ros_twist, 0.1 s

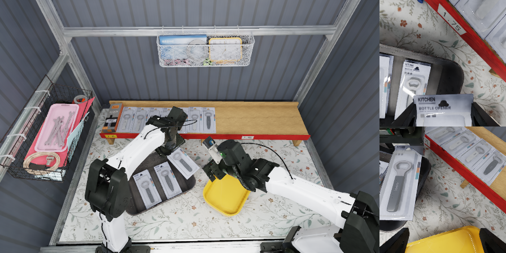R 298 -38 186, 62 40 -68, 64 -75 16, 88. L 374 131 147, 30 3 -95, 61 -77 17, 67. Camera -107 54 902, 62 -1 -78, -2 -100 -1

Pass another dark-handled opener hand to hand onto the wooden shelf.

right_twist: {linear: {x: -0.039, y: 0.019, z: -0.013}, angular: {x: -0.07, y: 0.01, z: 0.09}}
right_gripper: {position: 0.089}
left_twist: {linear: {x: 0.004, y: -0.031, z: -0.003}, angular: {x: -0.05, y: -0.01, z: 0.08}}
left_gripper: {position: 0.054}
